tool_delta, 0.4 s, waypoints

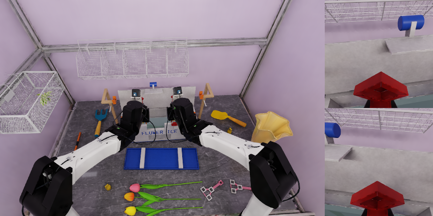R 52 572 539, -19 33 93, 98 -1 20, 15. L -104 570 525, 7 33 94, 100 0 -7, 15. Camera 809, -1 74 67, 100 1 0

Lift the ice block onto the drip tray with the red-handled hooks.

R515502498502502501485 L514501500500502499485
